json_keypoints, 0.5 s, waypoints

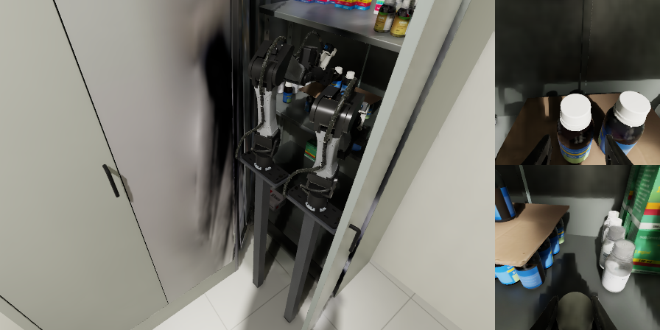R 330 -41 104, 97 17 -19, 18 -98 1, 29. L 441 196 202, 97 -10 -23, -9 -100 2, 49. Camera -564 -450 696, 48 58 -66, 77 -64 0
{"right": {"points": [214.2, -62.2, 127.2, 325.8, -17.1, 104.1, 334.6, -65.6, 104.4]}, "left": {"points": [324.5, 207.9, 228.7, 437.6, 162.1, 202.4, 444.0, 230.9, 200.8]}}

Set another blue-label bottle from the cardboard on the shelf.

{"right": {"points": [214.4, -61.9, 127.0, 323.9, -5.0, 104.0, 336.9, -77.4, 104.5]}, "left": {"points": [360.2, 204.3, 235.2, 474.4, 159.1, 212.3, 480.6, 228.7, 211.8]}}
